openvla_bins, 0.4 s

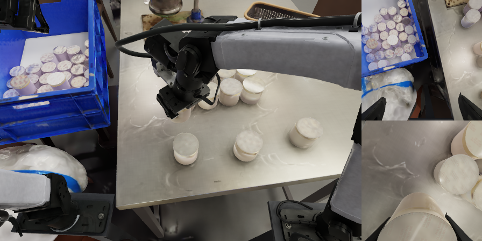R -4 -36 579, -16 33 93, 78 -53 32, 65. L -309 -179 431, 4 6 100, 100 5 -4, 92. Camera 565, -3 -55 -83

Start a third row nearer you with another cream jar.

150 147 151 124 142 136 162 128 128 128 128 128 128 255
